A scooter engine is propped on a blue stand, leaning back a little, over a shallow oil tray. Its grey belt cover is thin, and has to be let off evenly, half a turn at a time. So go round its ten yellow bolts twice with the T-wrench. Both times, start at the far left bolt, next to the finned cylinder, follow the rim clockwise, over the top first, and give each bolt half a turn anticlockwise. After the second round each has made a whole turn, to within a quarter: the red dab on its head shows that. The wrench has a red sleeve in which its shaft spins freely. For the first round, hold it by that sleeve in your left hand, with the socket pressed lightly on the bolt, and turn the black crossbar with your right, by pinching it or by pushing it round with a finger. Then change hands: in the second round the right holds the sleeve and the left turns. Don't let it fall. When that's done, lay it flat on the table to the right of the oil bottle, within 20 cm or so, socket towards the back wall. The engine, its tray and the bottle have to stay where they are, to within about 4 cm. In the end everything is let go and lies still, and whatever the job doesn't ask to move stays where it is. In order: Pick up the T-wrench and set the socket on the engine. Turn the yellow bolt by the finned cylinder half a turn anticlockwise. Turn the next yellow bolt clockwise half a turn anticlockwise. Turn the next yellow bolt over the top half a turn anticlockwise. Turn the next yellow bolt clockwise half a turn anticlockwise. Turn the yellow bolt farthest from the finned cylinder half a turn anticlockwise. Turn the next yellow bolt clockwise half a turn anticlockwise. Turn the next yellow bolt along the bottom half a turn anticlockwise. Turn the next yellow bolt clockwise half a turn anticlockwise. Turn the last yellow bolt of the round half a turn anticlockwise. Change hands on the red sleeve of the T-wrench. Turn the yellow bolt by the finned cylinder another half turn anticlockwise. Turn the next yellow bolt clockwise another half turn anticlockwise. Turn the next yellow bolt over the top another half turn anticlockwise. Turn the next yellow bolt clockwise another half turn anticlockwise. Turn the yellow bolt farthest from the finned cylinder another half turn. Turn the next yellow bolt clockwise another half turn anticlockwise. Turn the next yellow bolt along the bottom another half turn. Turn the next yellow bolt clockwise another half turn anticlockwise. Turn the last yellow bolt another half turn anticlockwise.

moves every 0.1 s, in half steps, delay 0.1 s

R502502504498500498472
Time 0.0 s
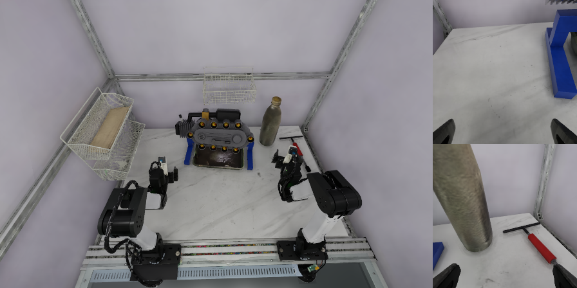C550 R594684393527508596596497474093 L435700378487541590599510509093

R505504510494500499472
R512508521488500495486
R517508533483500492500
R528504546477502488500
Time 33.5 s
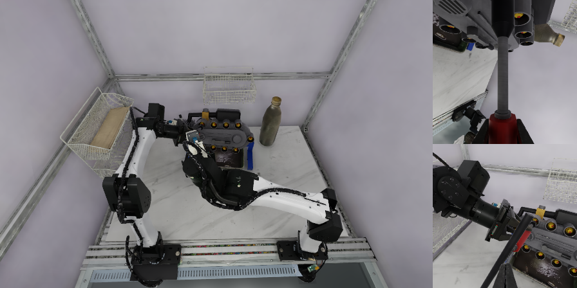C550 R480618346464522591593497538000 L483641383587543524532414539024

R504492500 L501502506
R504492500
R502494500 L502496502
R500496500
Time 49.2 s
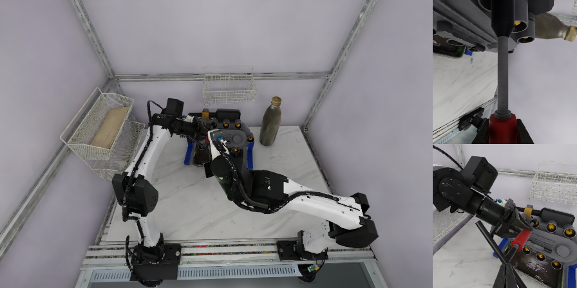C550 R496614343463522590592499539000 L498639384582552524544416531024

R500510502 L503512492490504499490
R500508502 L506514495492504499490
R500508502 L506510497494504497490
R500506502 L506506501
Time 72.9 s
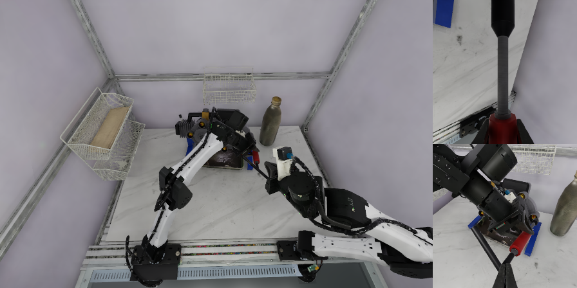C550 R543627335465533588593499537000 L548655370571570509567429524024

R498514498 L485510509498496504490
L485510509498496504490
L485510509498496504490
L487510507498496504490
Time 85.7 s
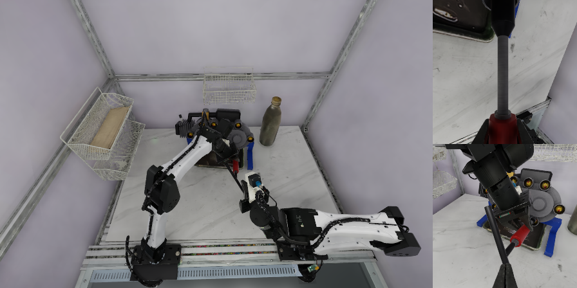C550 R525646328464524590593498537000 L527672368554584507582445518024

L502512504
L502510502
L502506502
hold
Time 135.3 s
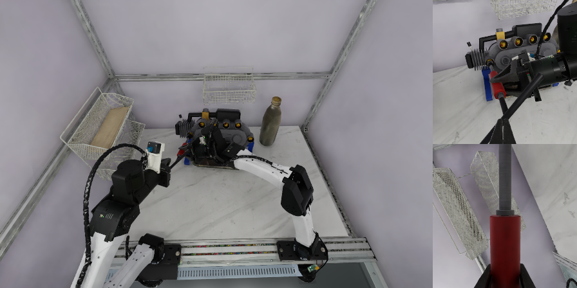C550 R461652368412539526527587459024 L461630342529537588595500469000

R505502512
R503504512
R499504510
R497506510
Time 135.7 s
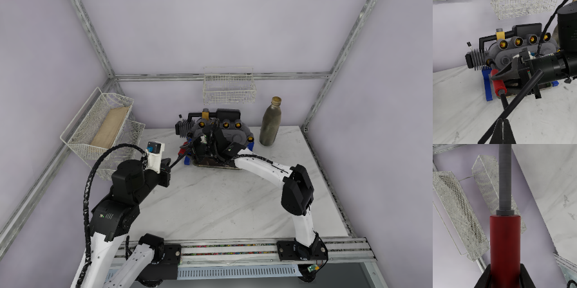C550 R462652369412539526527587459024 L461630342529537588595500469000

R497504508
R497500508
R499496508
R499496508
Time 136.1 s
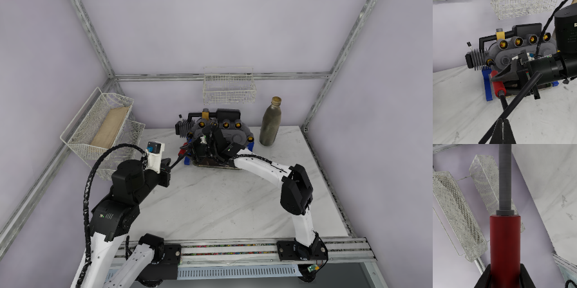C550 R461653370412540525527587459024 L461630342529537588595500469000

R499496508
R499496508
R499496508
R499494506
R498494504
R500494502
R500496500
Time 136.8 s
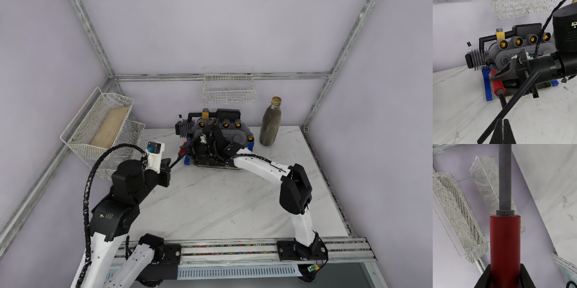C550 R461653371412539526527587459024 L461630342529537588595500469000

R500496500
R500496500
hold
hold
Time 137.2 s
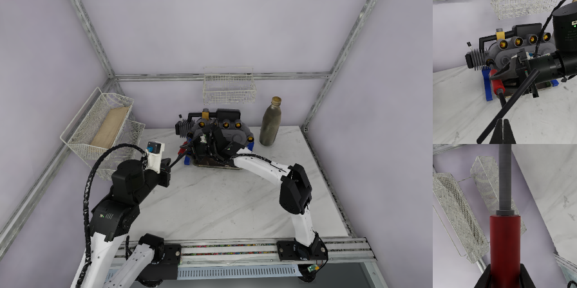C550 R461653371412539526527587458024 L461630342529537588595500469000

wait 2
R498500504502502500490 L468524501
R497502512 L436548504
R496504518 L421564515
R496508524502504500490 L444556521504512502500
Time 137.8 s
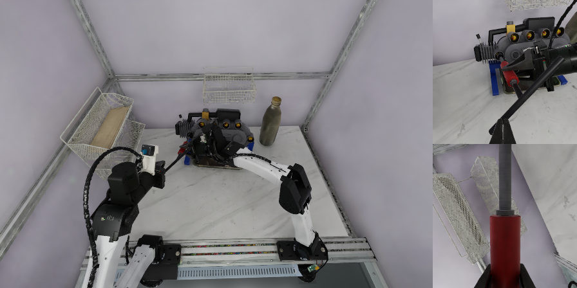C550 R461653372412539526526587458024 L449639343520541589598498479000

R502510526502508498490 L496532543510524501500
R507514533504512498490 L528514560514524503500
R507514531504510498490 L539506577514520505500
R507514531506510497490 L534506581514510505500
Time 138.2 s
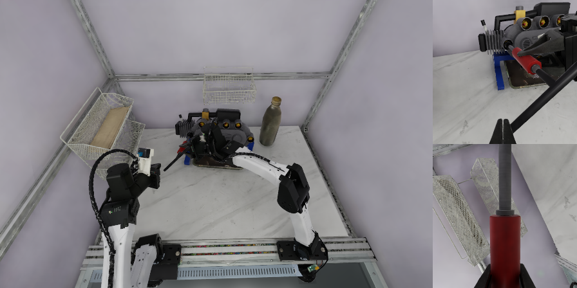C550 R460653372412540526526586457024 L450648350530542586595496469000

R507514531506510497490 L513514551514500503500
R507516531506510497490 L502520518514494503500
R507514530506510497490 L511530487512494501500
R507514530506510497490 L528526473514496501500
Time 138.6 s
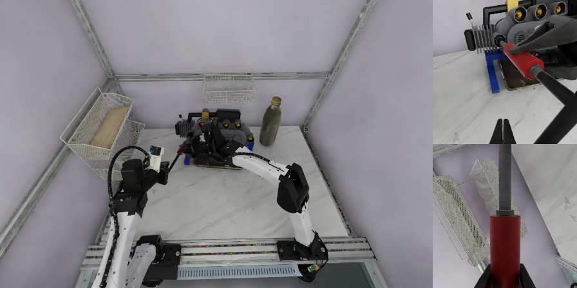C550 R460653372412540526526586457024 L453655354531544585595497467000

R508510523504508498490 L552520477514496501500
R508510523504508498490 L565518486510494499500
R508510523504508498490 L572494499508490497500
R508508523504508498490 L569482510506486495500
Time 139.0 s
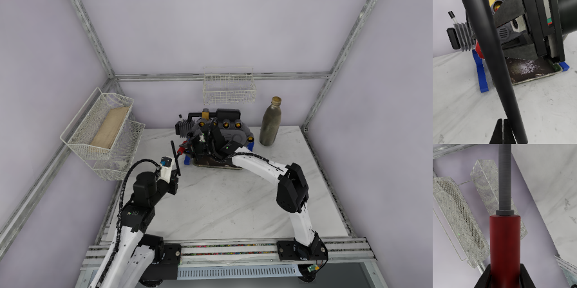C550 R460654373412540527526586457024 L466661348534540585592501462000

R508508521504508498490 L559456525506482495500
R508508521504508498490 L551428535510482495500
R508508521504508498490 L534390547515480493500
R508508521504508498490 L523372552517482490500
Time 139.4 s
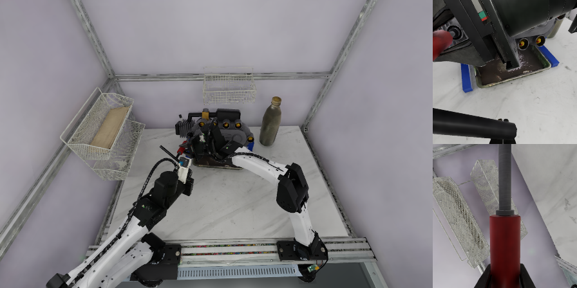C550 R460654373412540527526586457024 L480660350534545583592502461000

R507506515504506500490 L499372552515484491500
R505502508502502500490 L481376552511486491500
R505502506 L462398544507490493500
R505502506 L451418537506492495500
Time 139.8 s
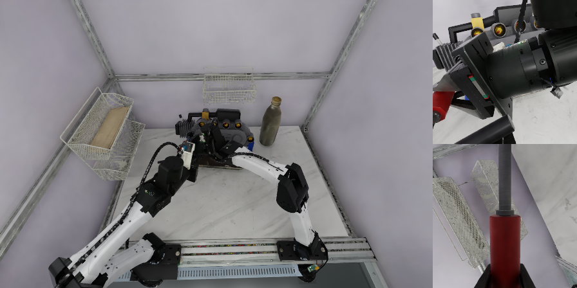C550 R460653373412540527526586457024 L481645356531541586594501466000

R505504508 L456450522
R505504508 L467468513
R504502502 L486484483
R504500498504498500490 L498490454
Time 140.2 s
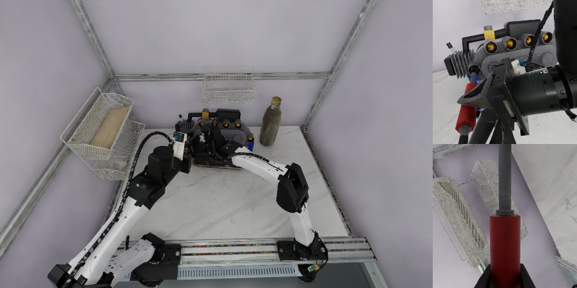C550 R460653373412540527526586457024 L475639359531540586594498467000

R503494484502494502490 L485476421
R501488472502492502490 L467470401
R502484462502490502490 L439468421500492502500
R506478451502490504490 L427468444496492504500
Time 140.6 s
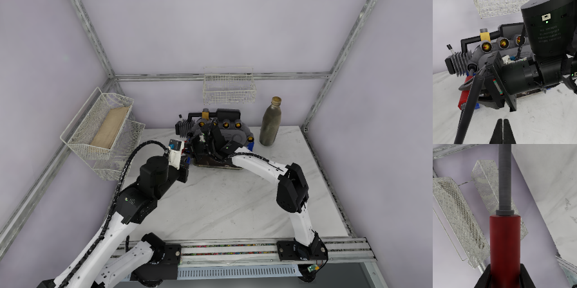C550 R460654373412540527526587457024 L473634345533536587594499465000

R506476451502492502490 L433468470496492504500
R508474451500494502490 L446476485496498504500
R508472453498494500490 L475490488496504504500
R508470455496492502490 L493492489498508502500
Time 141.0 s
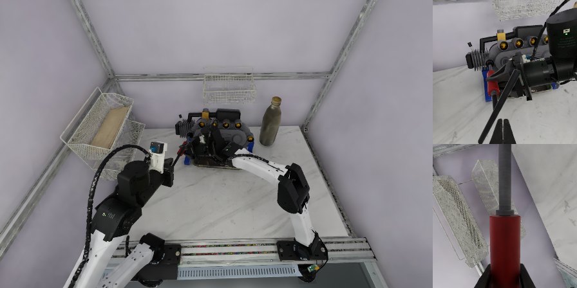C550 R460655372412539528526588460024 L462630343526537589596499472000

R508468455496492502490 L505486489500510502500
R508468455494492503490 L503482494504506502500
R508468455494492503490 L498478496506502501500
R508468457494492503490 L498480498
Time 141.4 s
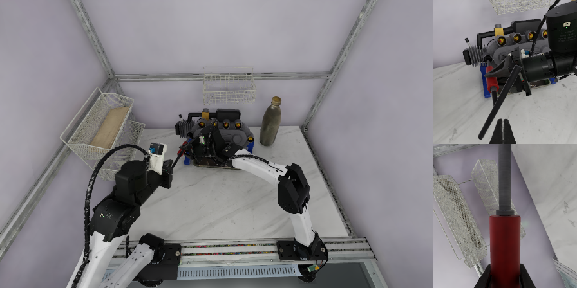C550 R460655372412539528527588461024 L463631341529539587595499469000

R506468461494494503490 L498482498
R503472468494494503490 L496488500
R498482478496494502490 L498494500
R491494485498492502490
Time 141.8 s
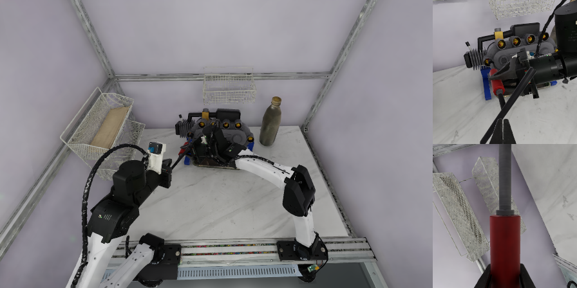C550 R463651369413540529526587458024 L462629341529538588595500468000

R487500487500492502490
R485500489500492504490
R487498493500492504490
R490498497502494504490
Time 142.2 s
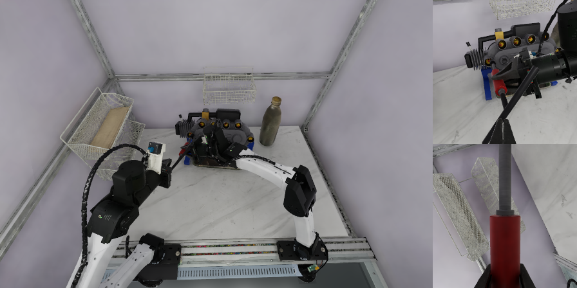C550 R463651368413540527527586458024 L462629341529538588595500468000

R490498499
R492498501
R492498505
R494500505
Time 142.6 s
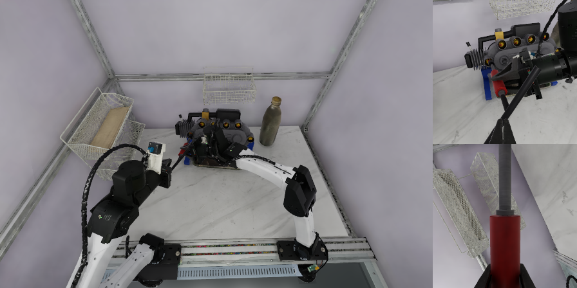C550 R463651367412540526527587458024 L462629341529537588595500468000

R494502505
R496506502
R496506502
R496506502
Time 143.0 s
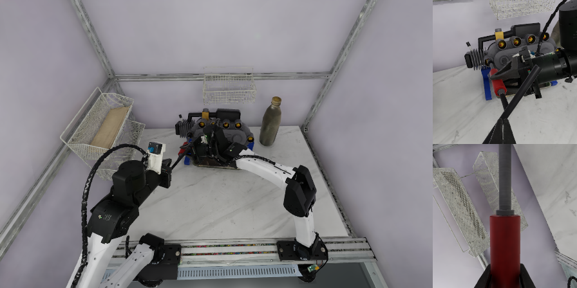C550 R462650368411538526526588459024 L462629341529537588595500468000

R498508502
R498504502
hold
R500494500
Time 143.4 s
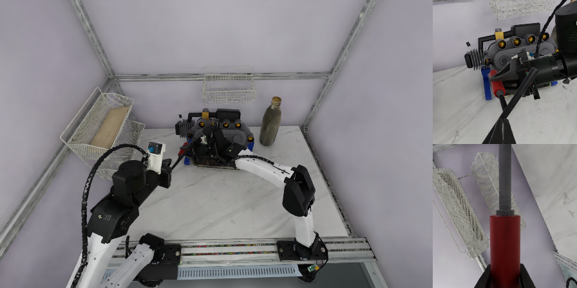C550 R462651368412539526527587459024 L462629341529537588595500468000

R500494500
hold
hold
hold
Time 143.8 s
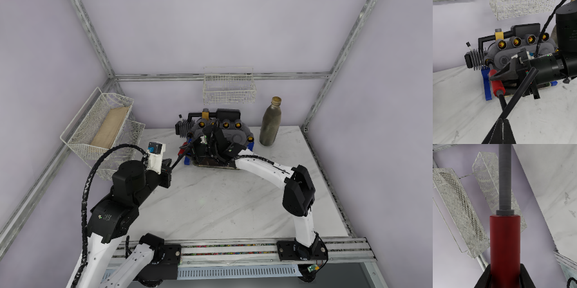C550 R462651368411539526526588459024 L462629341529537588595500468000

hold
R507486491496498504490 L515486507
R511470485495496509490 L531474513502500498500
R539446488495496514490 L559452525504500498500
R568420492496498518490 L572444538504494498500
R593400502498502522490 L564446538504490498500
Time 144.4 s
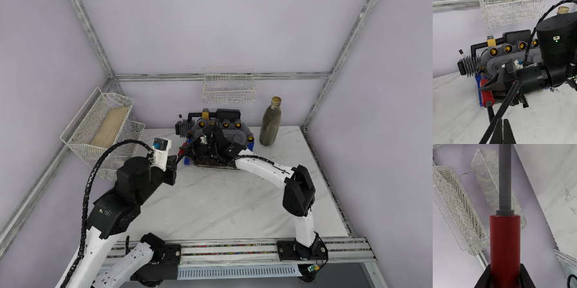C550 R463650366410538523526587457024 L473622343535535587593501462000

R608384516502508524490 L544454536504486498500
R580410523506510518490 L512474523502484498500
R546450518503506512490 L495488512502486500500
R519494510500504502490 L488494503502490500500
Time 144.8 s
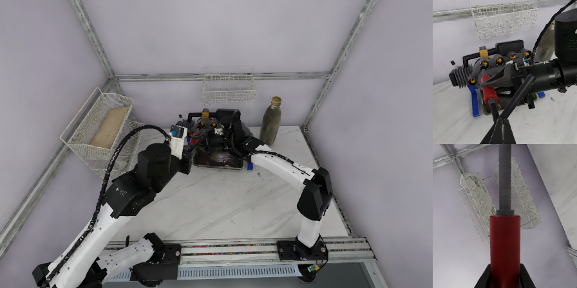C550 R476635373409528530514590460024 L480617348532534588594501466000

R509520505495502494490 L492500503500494500500
R508520503495502494490 L494502501
R508518503495502494490 L496502500
R506518501
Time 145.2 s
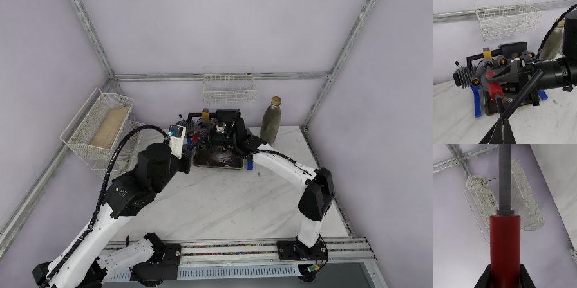C550 R477635373409528530515590460024 L479616348530534589595501468000

R506516501
R506516501
R506516503
R506514501
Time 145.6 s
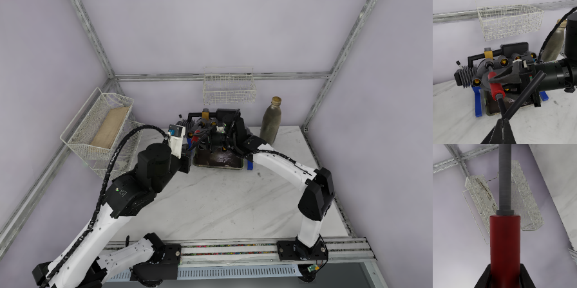C550 R477635373409529530515590459024 L478616348529534590595501469000

R504512500
R502510500
R502508498
R502508500
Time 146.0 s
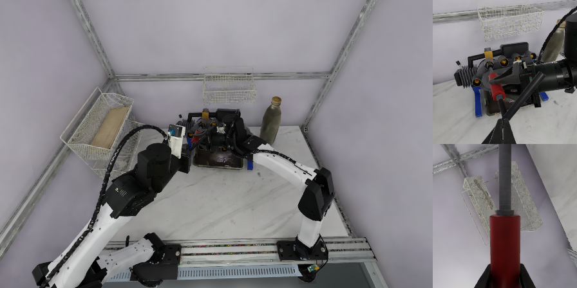C550 R477636373410530530516590458024 L479616348529534590595501469000

R502506500
R500506498
R500506498
R500506498
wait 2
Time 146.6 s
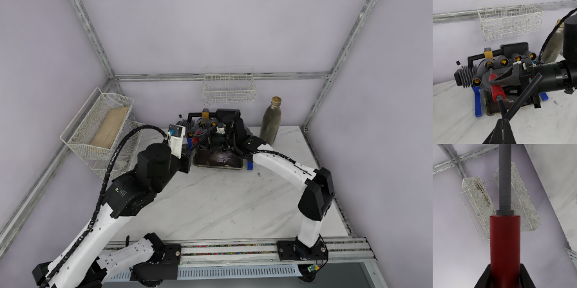C550 R477637373410531530517589458024 L479616348529534590595501469000

R500496500
R500496500
R500496500
R500496500
R500496500
R500496500
R500496500
R503496506
R503496512502502502490
R501498514
R502500518
R500502522
R498502522500502502490
R496502520
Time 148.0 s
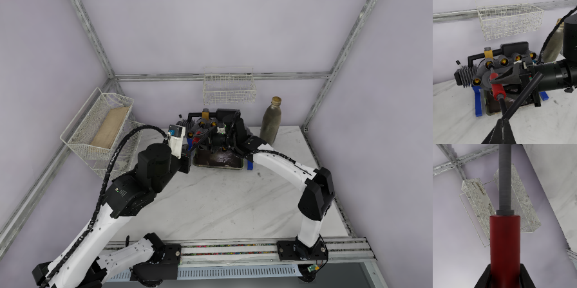C550 R478638374410531531516589457024 L478617348529534589595501469000

R495498516
R495492514
R495492514
R495492514
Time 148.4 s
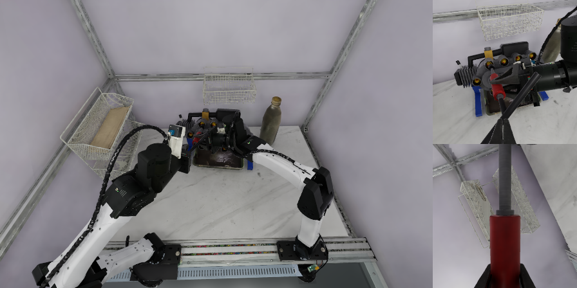C550 R477639374410532530517589457024 L478617348529534589595501469000

R497494514
R499494510
R500494504
R500494500
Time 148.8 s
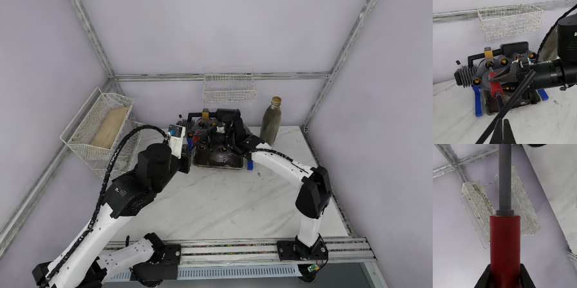C550 R477639376410531531516589458024 L478617348529534589595501469000

R500494500
R500496500
R500496498
hold
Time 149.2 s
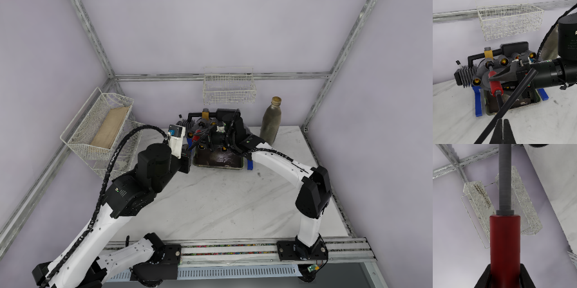C550 R477638376410530531515589458024 L478617348529534589595501469000

hold
R498504504 L466522501
R497508508500502498490 L430544502
R497510516 L413564512498500502500
R498512520 L425562519500506502500
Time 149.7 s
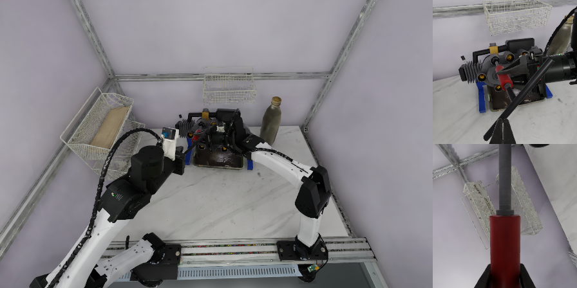C550 R476638377410530531515589457024 L467623348524536590597500474000

R502516524500506496490 L482546542502514502500
R507516528502510496490 L522538564502518502500
R506514520502508496490 L545528578504518502500
R506514520502508496490 L542526585508510499500
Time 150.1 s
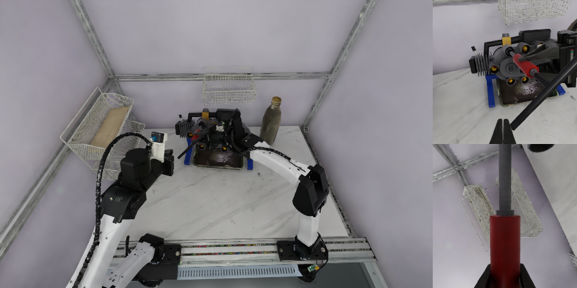C550 R476639378410531532515589457024 L464630355527538588596499471000

R506514520502508496490 L529532550510506499500
R506514520502508496490 L519538512510504499500
R506514520502508496490 L526536480512502499500
R506514520502508496490 L539536468512500499500
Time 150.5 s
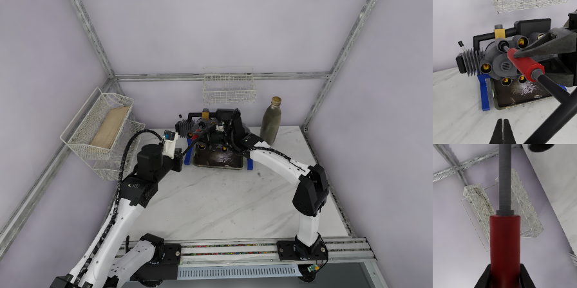C550 R476639378410531532515589456024 L468639359529539588595500469000

R506514520502508496490 L562538474508498499500
R506514520502508496490 L573538485504496498500
R506514518502508496490 L576514501504492498500
R506514518502508496490 L577494509504488496500
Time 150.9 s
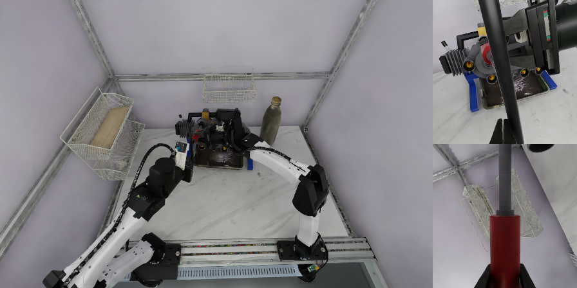C550 R476639378410531532515589456024 L481644353533536587593502464000

R506514518502508496490 L572466521504488496500
R506514518502508496490 L567432532507488493500
R506512518502508496490 L540402541509488491500
R508512517502506496490 L522394542509488491500
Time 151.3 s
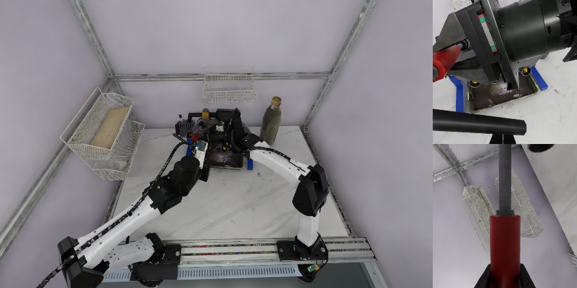C550 R476639378410531532515589456024 L495640356532538586593503464000

R505510510502504498490 L496400545505490493500
R504508502502500498490 L478408546504492498500
R504508504 L456430542502492500500
R504508504 L447450535
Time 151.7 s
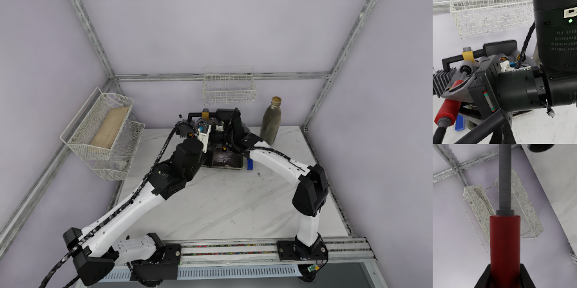C550 R476639378411531532515589456024 L495623363531534589594499467000

R504508504 L454478522
R504508504 L463494515
R504506498 L482506484
R503504494502498500490 L496510456
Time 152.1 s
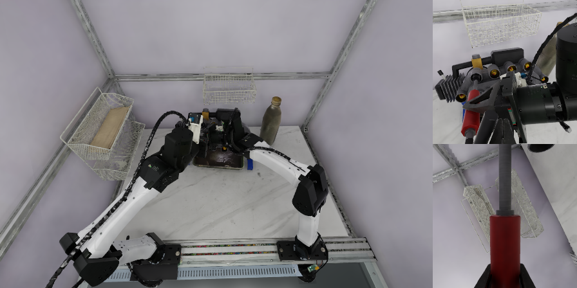C550 R476639378411531532515589456024 L491620365532535588594499466000

R502498482502494502490 L483498421
R501492468502490502490 L467490399498494502500
R502488458502490502490 L436486418498490502500
R503482447502490504490 L422488441496488504500
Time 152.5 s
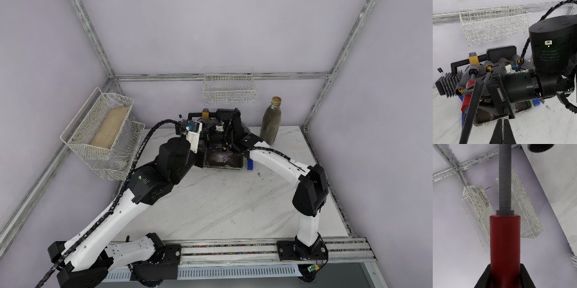C550 R476639378411531532516589457024 L489616349535532588593499463000

R505480447500492502490 L429500472497488506500
R507478449498492502490 L441504489495490507500
R508474451496492502490 L462508500497492506500
R510474451496492502490 L480506502496496504500
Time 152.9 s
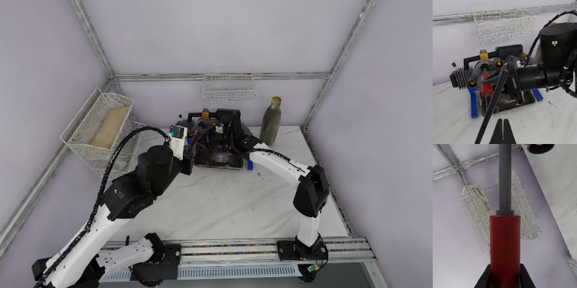C550 R476640378411531533516590460024 L480615346531533589595499468000

R510472451494492505490 L492504501
R510472451494492505490 L494502503
R510470453494492505490 L494500503
R508472457492492503490 L494500505
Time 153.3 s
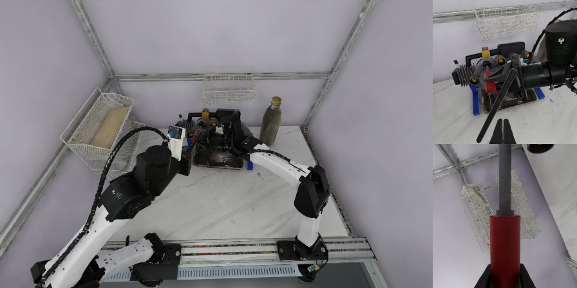C550 R476640376411530533516590460024 L479615345531534589595500467000

R505476465494492503490 L494500505
R500484476496494502490 L496500504
R495494486498494502490
R493500493
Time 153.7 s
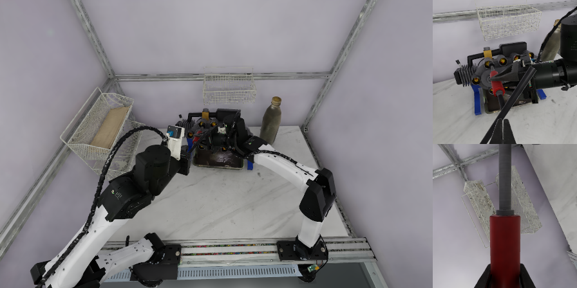C550 R478637373411531532515589458024 L479615346530534589595500468000

R493502495
R494500497
R496500498
hold
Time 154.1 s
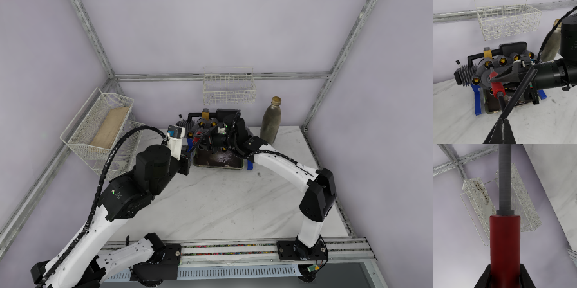C550 R478637372410531531516589457024 L479615346530534589595501468000

hold
hold
hold
hold
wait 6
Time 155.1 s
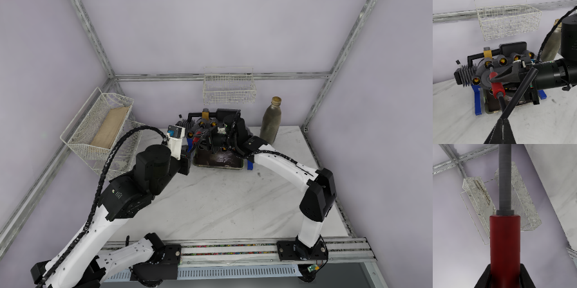C550 R478636372410530530516589458024 L479615346530534589595501468000

R498504502
R498504502
R498504502
R498504502
R498504502
R503496490504494502490 L516500499502500500500
R508488477506488503490 L532502499506500499500
R535486471506486503490 L556502501510500497500
